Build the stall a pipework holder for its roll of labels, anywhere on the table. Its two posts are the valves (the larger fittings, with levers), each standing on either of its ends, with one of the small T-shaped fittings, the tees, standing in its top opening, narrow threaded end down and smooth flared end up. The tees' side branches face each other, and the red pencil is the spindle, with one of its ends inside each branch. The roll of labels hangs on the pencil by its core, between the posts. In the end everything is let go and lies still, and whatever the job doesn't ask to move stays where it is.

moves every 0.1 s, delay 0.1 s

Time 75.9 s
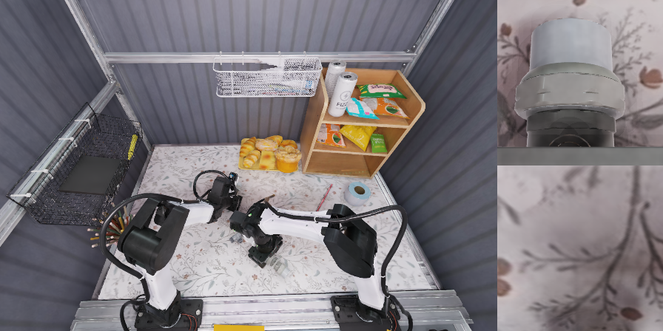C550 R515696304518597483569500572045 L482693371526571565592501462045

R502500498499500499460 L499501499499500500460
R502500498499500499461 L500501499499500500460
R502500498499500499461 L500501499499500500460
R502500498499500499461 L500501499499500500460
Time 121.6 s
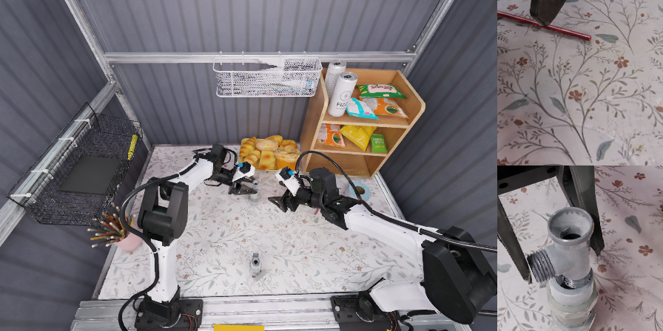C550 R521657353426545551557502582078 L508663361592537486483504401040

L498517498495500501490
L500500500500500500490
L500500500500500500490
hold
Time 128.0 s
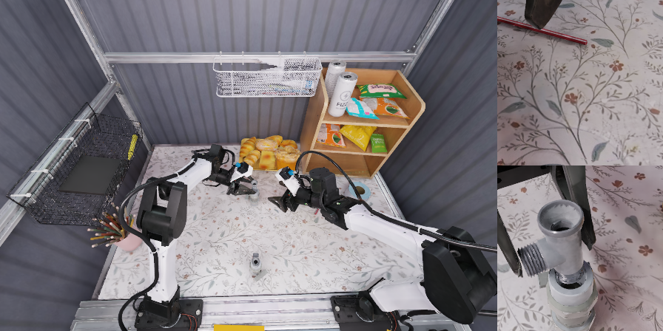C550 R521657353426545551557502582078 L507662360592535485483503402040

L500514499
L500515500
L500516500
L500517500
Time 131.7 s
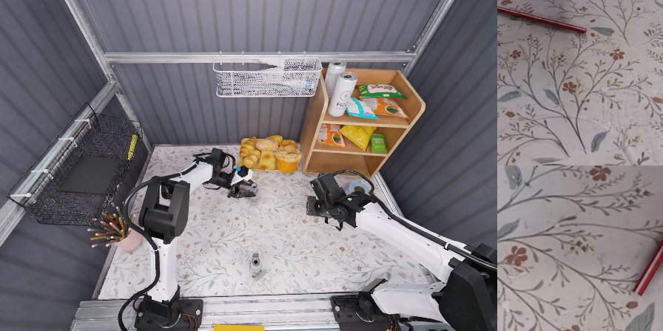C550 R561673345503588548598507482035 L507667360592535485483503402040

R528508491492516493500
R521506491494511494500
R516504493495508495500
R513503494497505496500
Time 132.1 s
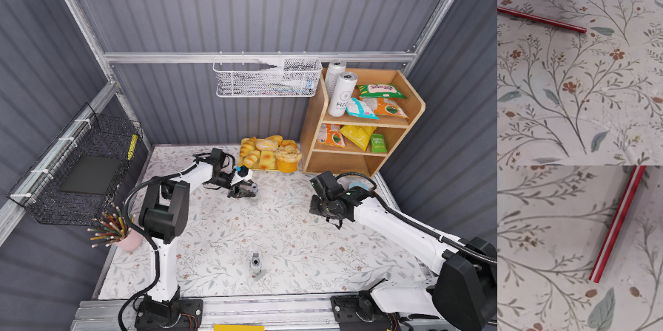C550 R565674344509590543596503472035 L507667360592535485483503402040

R511502496497504496500
R511503495498504496500
R511503495498504496500
R509502496498503496500
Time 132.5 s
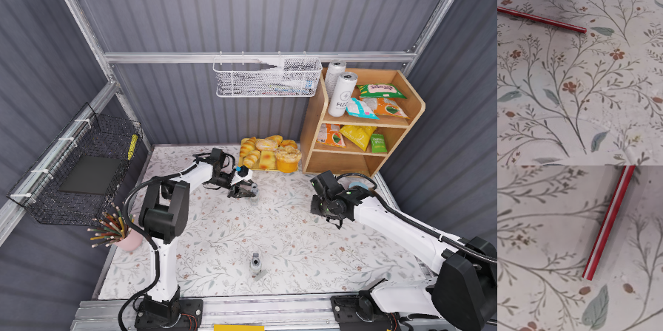C550 R566674343511590542595502470035 L507667360592535485483503402040

R507502497498502497500
R504502498
hold
hold
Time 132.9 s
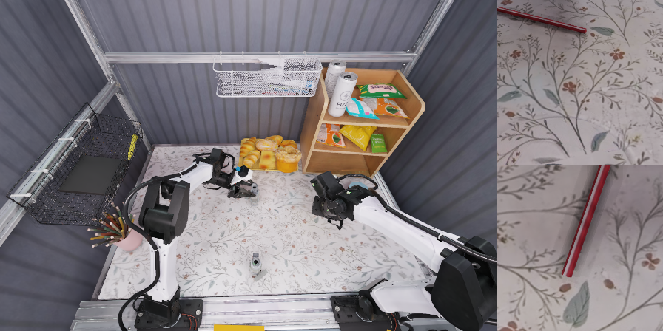C550 R568675342515590540595499468035 L507667360592535485483503402040

hold
hold
R500501504499501501500
R502502508498503502500
R507506515493507504500
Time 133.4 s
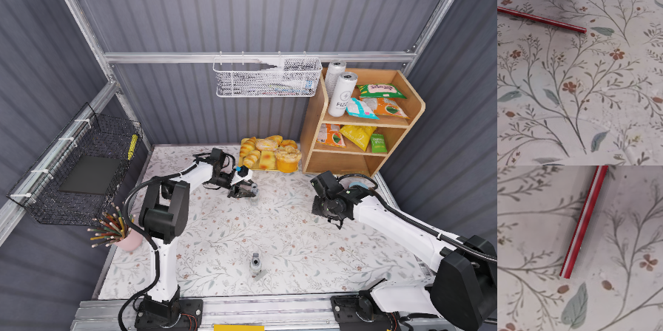C550 R569675344515591540594499467035 L507667360592535485483503402040

R511510519488510506500
R514513527485513508500
R515515530483515509500
R512516532484515511500
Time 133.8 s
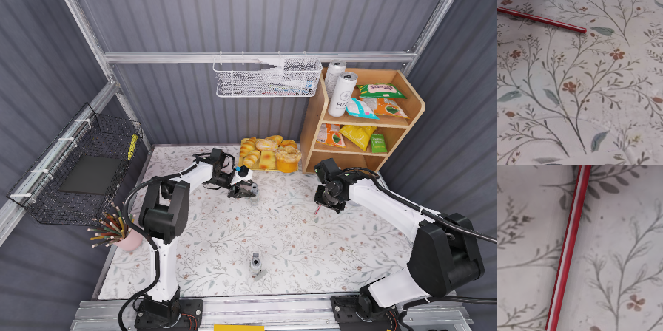C550 R576678355517595527588498452035 L507667360592535485483503402040

R510517531486515511500
R505523520488511510500
R501528512490508509500
R496531499492504507500
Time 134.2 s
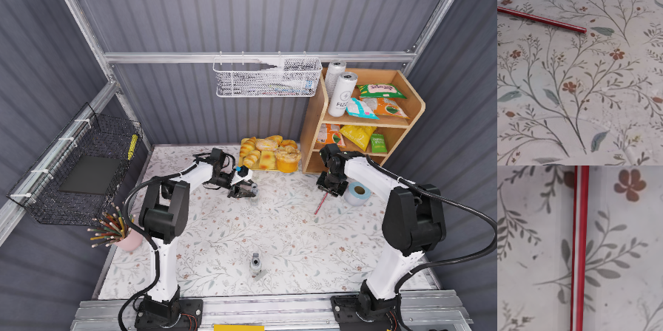C550 R582684366514598515580498439035 L507667360592535485483503402040

R494530494494502505500
R493524494497501504500
R493524494498500504500
R494521493497500504500
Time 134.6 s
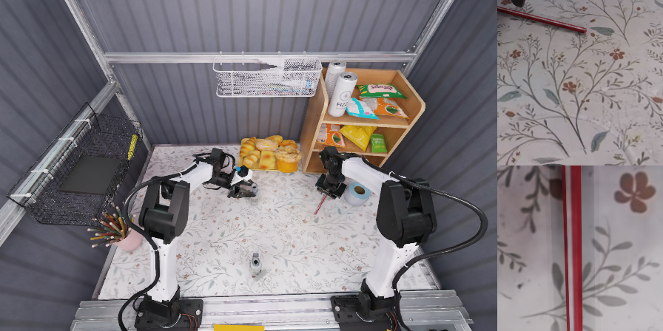C550 R582690366512599512578498437035 L507667360592535485483503402040

R494518494497499504500
R494514494497499503500
R494512493497499503500
R494511491497499503500
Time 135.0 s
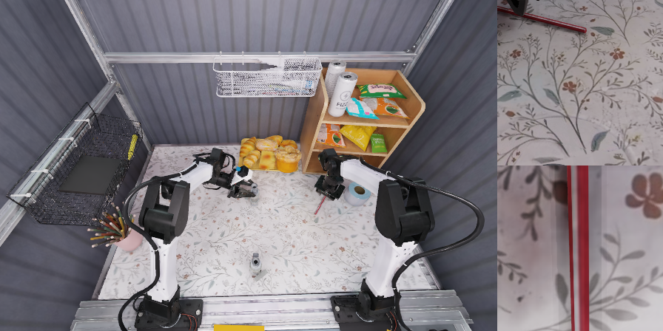C550 R581692367512599512578498437035 L507667360592535485483503402040

R495510491497499503500
R495510491497499503500
R495509491497499503500
R495507493497499502500
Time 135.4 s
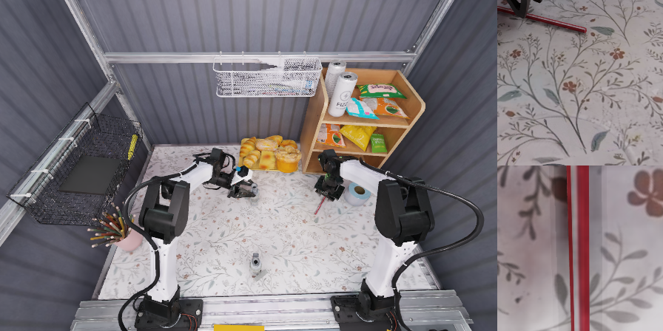C550 R581694366511599511578499437035 L507667360592535485483503402040

R497504496
R498502498
R499502498
R500502498
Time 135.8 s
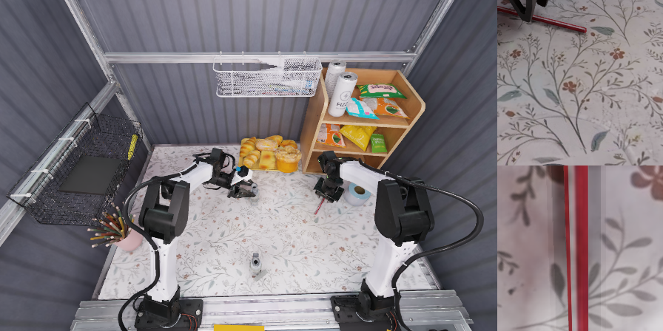C550 R580694365509599510578499438035 L507667360592535485483503402040

hold
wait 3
R500502500
R500503500
R500504500
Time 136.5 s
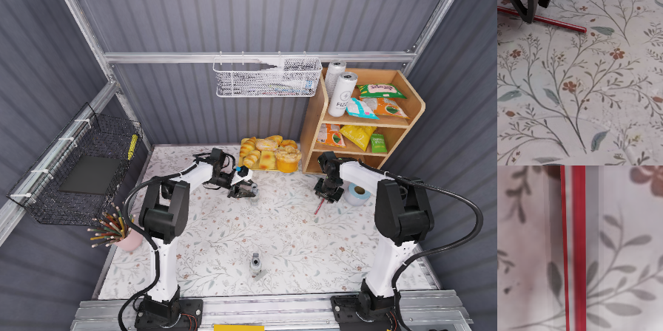C550 R580695365509599509578499438035 L507667360592535485483503402040

R500504500
R500504501
R500504501
R500504502
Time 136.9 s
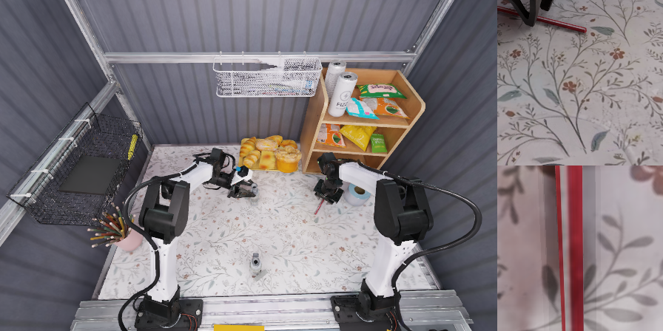C550 R580696364509599509578498438035 L507667360592535485483503402040

R500504502
R500500500
hold
R500499500
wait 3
R500499500500500500466
R500499500500500500466
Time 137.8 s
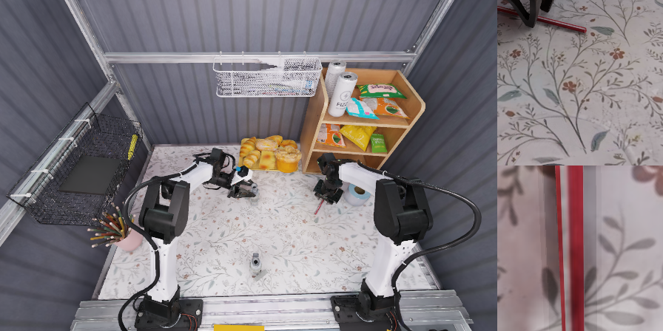C550 R580697364509599509578498438024 L507667360592535485483503402040

R500499499500500500487
R500499499500500500494
R500499499500500500494
R500499499500500500494
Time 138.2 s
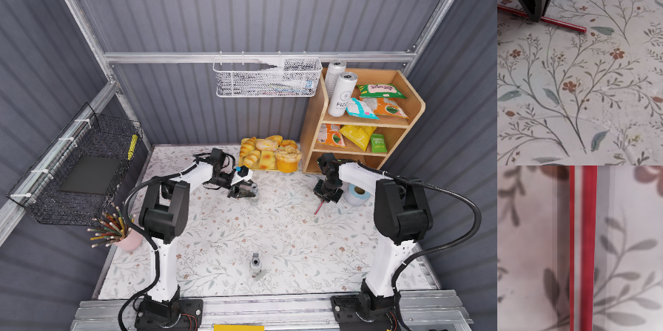C550 R580697364509599509578499438007 L507667360592535485483503402040

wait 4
R501496498499500500494
R501493496
R501483497
R501474498
R495465497500502500494
R490457499503504501494
R475459491505506501494
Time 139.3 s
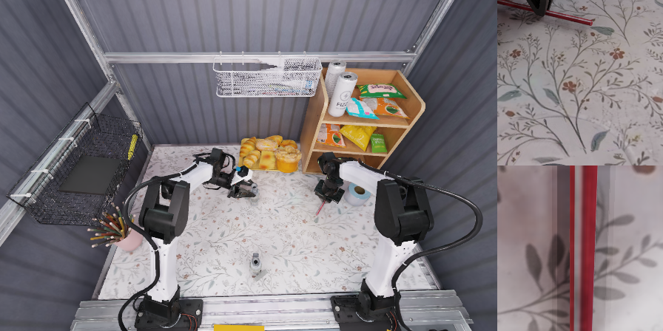C550 R580692362510599506578496437007 L507667360592535485483503402040

R465465481505508501494
R453475469503508501494
R450485461501509500494
R449491457501509499494
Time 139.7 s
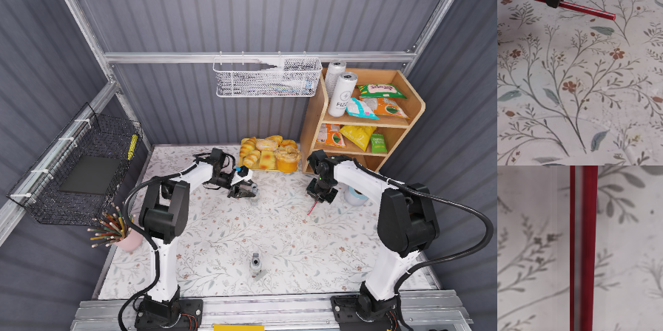C550 R564685354508599508577499436007 L507667360592535485483503402040

R449491458502510499494
R450489459503510499494
R451488461503510500494
R453489463503508499494
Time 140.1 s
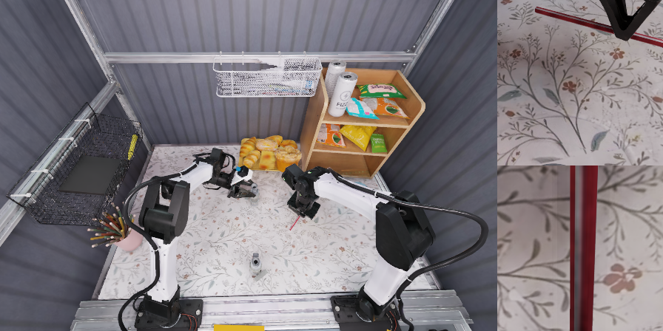C550 R547685341509599507576498435007 L507667360592535485483503402040

R455490463502506499494
R463497472502505499494
R468504483503505500494
R482514494503506499494
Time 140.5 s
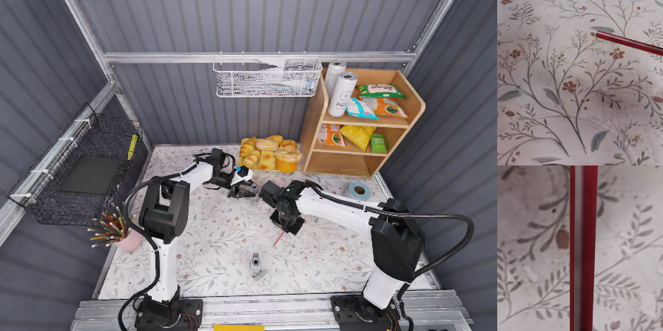C550 R531685326509599507577498436007 L507667360592535485483503402040

R491520501502506499494
R497520505502505499494
R500519505502503499494
R499514506502502499494
